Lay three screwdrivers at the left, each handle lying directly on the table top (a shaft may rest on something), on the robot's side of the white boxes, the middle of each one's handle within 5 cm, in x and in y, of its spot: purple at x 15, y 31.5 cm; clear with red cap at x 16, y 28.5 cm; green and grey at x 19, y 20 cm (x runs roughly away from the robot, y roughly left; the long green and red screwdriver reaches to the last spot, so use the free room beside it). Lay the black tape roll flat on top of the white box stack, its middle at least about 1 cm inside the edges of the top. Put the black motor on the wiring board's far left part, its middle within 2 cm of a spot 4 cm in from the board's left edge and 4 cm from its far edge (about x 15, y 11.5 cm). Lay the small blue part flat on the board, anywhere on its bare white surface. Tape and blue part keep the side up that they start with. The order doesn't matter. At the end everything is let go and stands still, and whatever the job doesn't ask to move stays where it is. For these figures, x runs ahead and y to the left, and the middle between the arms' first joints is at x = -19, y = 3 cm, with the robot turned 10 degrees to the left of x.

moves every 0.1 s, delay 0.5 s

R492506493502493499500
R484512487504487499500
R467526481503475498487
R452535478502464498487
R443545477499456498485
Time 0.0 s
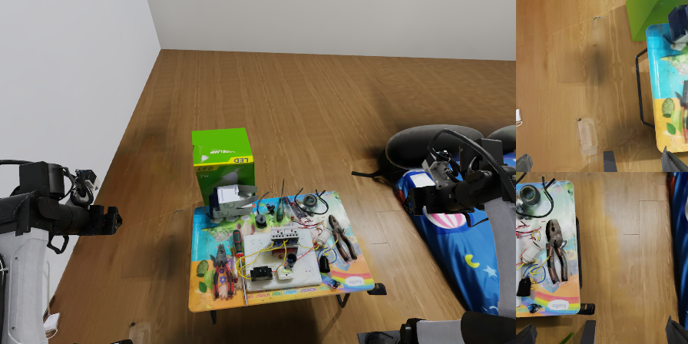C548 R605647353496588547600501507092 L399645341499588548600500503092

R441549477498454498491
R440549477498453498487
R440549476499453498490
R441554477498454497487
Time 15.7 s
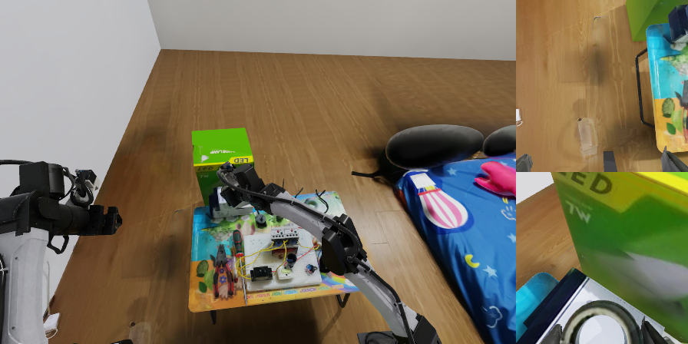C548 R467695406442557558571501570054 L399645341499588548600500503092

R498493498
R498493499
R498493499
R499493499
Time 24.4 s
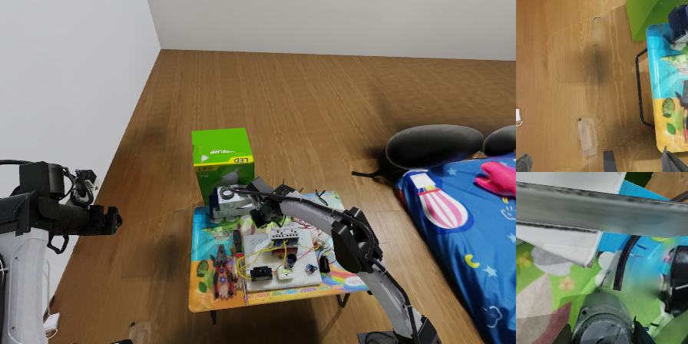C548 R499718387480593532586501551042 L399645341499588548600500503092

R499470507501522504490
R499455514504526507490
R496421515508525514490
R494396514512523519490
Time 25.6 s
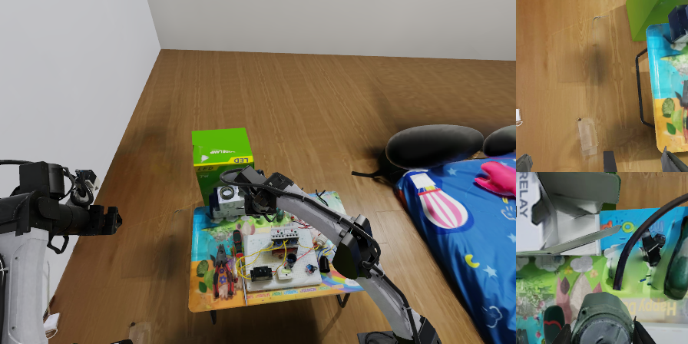C548 R491694376487589544599512505042 L399645341499588548600500503092

R514517509499508498490
R511511510501505499490
R508506508501503500490
R507501507
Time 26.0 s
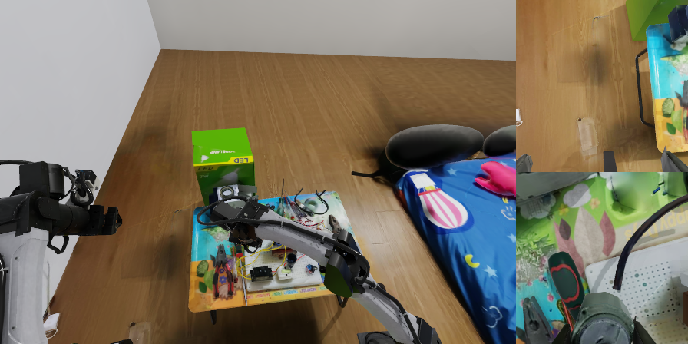C548 R489708361503593538598506479042 L399645341499588548600500503092

R508498506
R508498506
R508498506
R508498506
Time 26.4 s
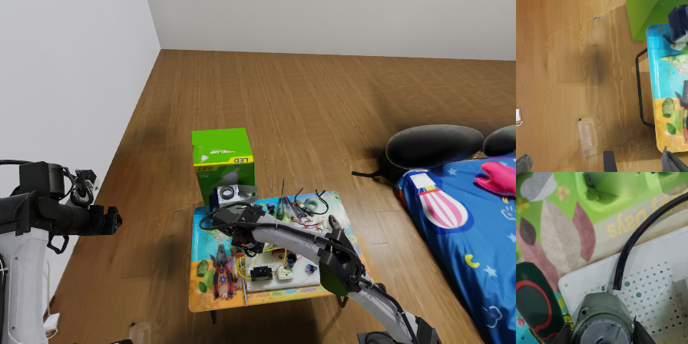C548 R491714361506593536596504474042 L399645341499588548600500503092

R507498505
R507498505
R505498503
R503498501
hold
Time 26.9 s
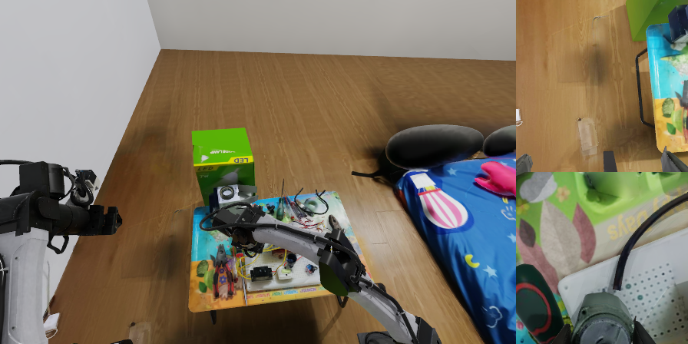C548 R491714362506593537596505474042 L399645341499588548600500503092

hold
hold
hold
R499498499
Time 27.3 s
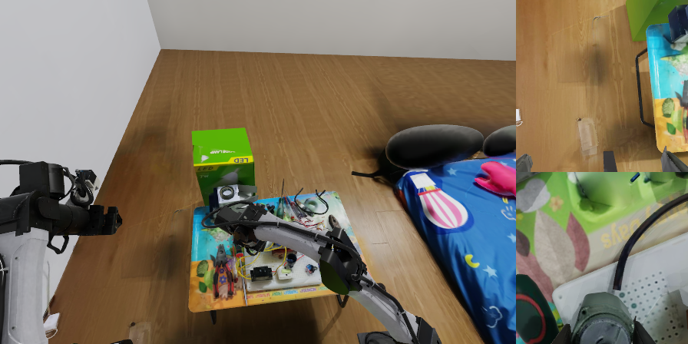C548 R492714363507593537596504472042 L399645341499588548600500503092

R499498499
R499498500
R499498500
R499498500
hold
R499498500500500500516
R499498500500500500516
R498498500501500500514
R496498501
R497498501
R497498501
R496481502502500502500
R496465502502500502500
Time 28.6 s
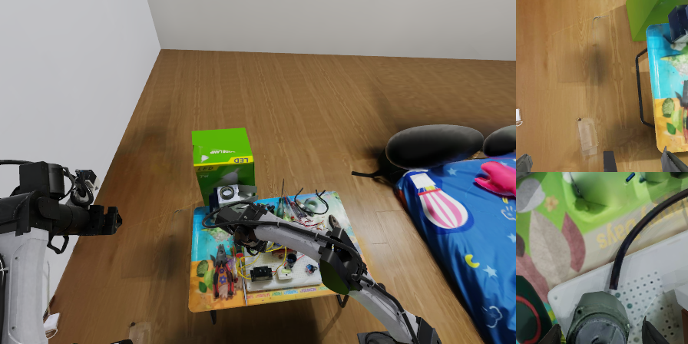C548 R493714363508593536596503472056 L399645341499588548600500503092

R498440516511497504492
R500426529520494505492
R514436548525491500483
R525438566528489497486
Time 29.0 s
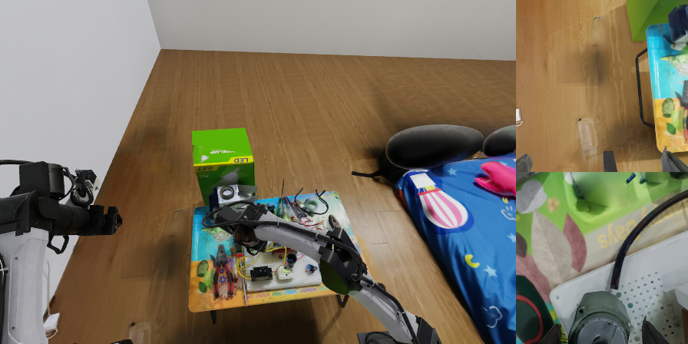C548 R493712363507593537596504471056 L399645341499588548600500503092

R545474573519492490493
R556514571508494483500
R556536556500494483500
R551540543498494485500
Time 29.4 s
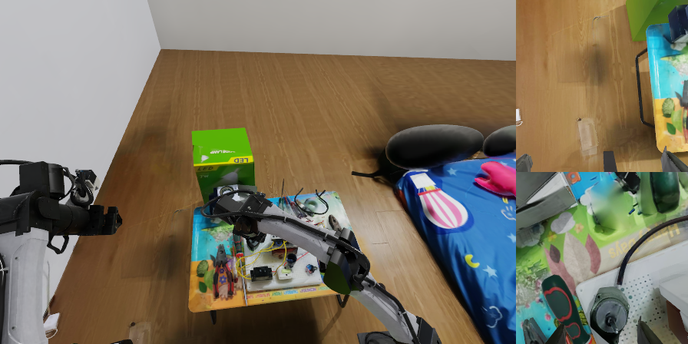C548 R491695370499587549596514476042 L399645341499588548600500503092

R541545523496493487500
R531542511495493490500
R516542499494493492500
R505539496495494495500
